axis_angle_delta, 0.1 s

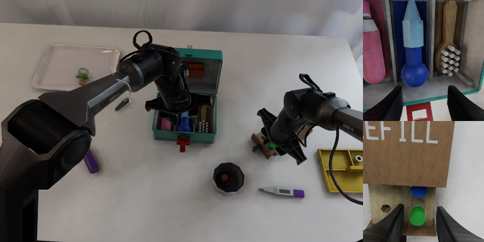R 319 -230 31, 2 -2 -100, -85 -52 0, 34. L 363 16 85, -5 -24 -97, -2 -97 24, 46. Camera 6 10 693, 50 2 -87, 5 -100 1

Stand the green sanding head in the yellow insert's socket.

right position: 0.0 0.0 0.0; gripper: 2.8
left gripper: 4.5
